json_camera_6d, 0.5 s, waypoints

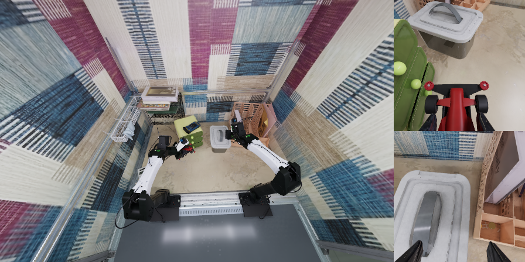R 262 12 872, -2 -19 98, 100 -4 1, 62. L -73 132 794, 76 3 65, 43 72 -54, 40. Camera 925, -2 -63 -78
{"right": {"position": [0.262, 0.012, 0.872], "rotation": [-0.040, -0.982, -0.186, 0.999, -0.042, 0.011], "gripper": 0.062}, "left": {"position": [-0.073, 0.132, 0.794], "rotation": [0.488, -0.691, -0.533, 0.431, 0.722, -0.541], "gripper": 0.040}}

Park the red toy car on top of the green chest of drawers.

{"right": {"position": [0.198, -0.009, 0.885], "rotation": [-0.016, -0.984, 0.179, 0.999, -0.021, -0.027], "gripper": 0.054}, "left": {"position": [-0.122, 0.035, 0.765], "rotation": [0.471, -0.746, -0.470, 0.485, 0.664, -0.568], "gripper": 0.035}}
